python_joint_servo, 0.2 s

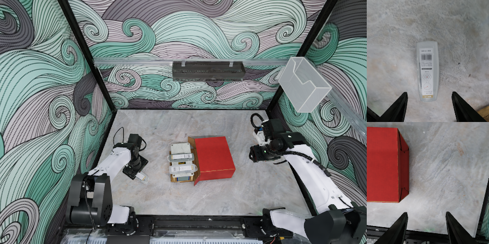R joints 7 71 68 -68 0 -1, 260 -271 201, 33 4 -94, 13 -99 0, 57. L joints -4 81 48 -52 -8 -62, 238 311 70, 9 12 -99, 86 -52 2, 66. Camera -122 68 884, 65 1 -76, 1 -100 0
right.servo_j([0.122, 1.246, 1.185, -1.181, 0.001, -0.015])
right.gripper.move(0.057)
left.servo_j([-0.068, 1.406, 0.830, -0.906, -0.133, -1.089])
left.gripper.move(0.066)

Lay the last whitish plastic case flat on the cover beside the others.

right.gripper.move(0.058)
left.servo_j([-0.068, 1.409, 0.830, -0.908, -0.161, -1.103])
